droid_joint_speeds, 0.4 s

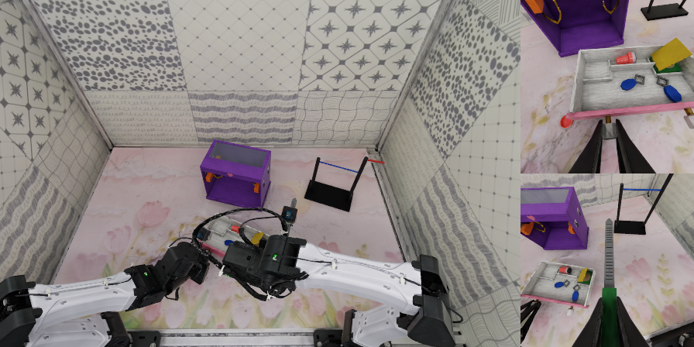R joints 73 80 71 -78 48 88, 189 -120 224, 70 -20 -69, -28 -96 -1, 17. L joints -52 68 21 4 -19 -13, 226 100 79, 67 -35 -66, -50 -87 -4, 18. Camera -117 -56 884, 63 -1 -78, -1 -100 1

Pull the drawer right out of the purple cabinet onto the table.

[0.00, 0.00, 0.00, 0.00, 0.00, 0.00, 1.00, -0.08, 0.09, -0.04, 0.11, -0.04, -0.04, 1.00]
